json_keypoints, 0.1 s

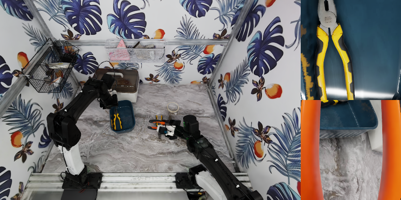R 248 -133 188, 56 72 -41, 74 -20 64, 44. L 386 169 165, 16 -9 -98, 19 -97 13, 38. Camera -119 -64 882, 62 0 -79, 0 -100 0
{"right": {"points": [180.8, -219.8, 237.6, 224.0, -126.8, 167.4, 271.3, -139.8, 208.5]}, "left": {"points": [366.6, 180.4, 283.3, 391.7, 140.8, 169.1, 380.6, 197.3, 161.8]}}

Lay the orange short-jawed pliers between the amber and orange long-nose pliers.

{"right": {"points": [188.6, -226.4, 239.2, 249.1, -145.6, 173.4, 265.2, -152.2, 183.2]}, "left": {"points": [376.8, 175.4, 280.3, 401.5, 150.9, 161.8, 386.8, 207.1, 161.4]}}
